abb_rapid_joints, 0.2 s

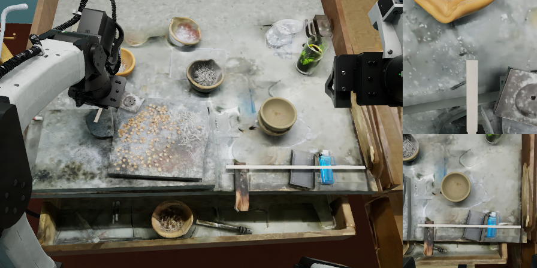R joints -13 77 99 -84 -7 -12, 275 -270 313, 48 1 -87, 2 -100 0, 94. L joints -11 109 79 -46 -7 2, 405 173 72, 27 6 -96, -20 -97 -12, 7. Camera -3 -1 703, 45 -6 -89, -3 -100 6
T_ROB_R: MoveAbsJ [-12.7,76.7,98.5,-83.7,-7.0,-12.3], vmax, fine, tool0;
T_ROB_R: g_MoveTo 94.0;
T_ROB_L: MoveAbsJ [-10.6,108.6,79.4,-46.1,-6.5,2.5], vmax, fine, tool0;
T_ROB_L: g_MoveTo 6.5;

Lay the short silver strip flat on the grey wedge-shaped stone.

T_ROB_L: MoveAbsJ [-11.4,100.8,72.1,-44.1,-10.3,-6.5], vmax, fine, tool0;
T_ROB_L: g_MoveTo 3.3;
